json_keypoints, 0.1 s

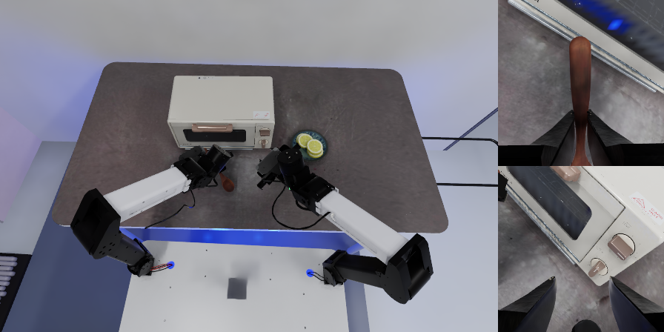R 323 -77 190, 73 42 -53, 65 -66 38, 45. L 327 100 106, 61 -3 -80, 43 -83 36, 11. Camera -104 -24 945, 46 0 -89, 4 -100 2
{"right": {"points": [235.2, -127.8, 253.3, 302.2, -55.5, 177.4, 344.7, -98.5, 202.0]}, "left": {"points": [254.6, 103.5, 201.2, 334.0, 87.5, 111.3, 320.6, 113.2, 100.2]}}

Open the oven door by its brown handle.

{"right": {"points": [273.8, -63.3, 289.6, 326.6, -4.8, 193.5, 375.7, -29.4, 227.2]}, "left": {"points": [247.4, 167.3, 220.9, 342.7, 152.7, 148.7, 338.3, 171.1, 142.0]}}
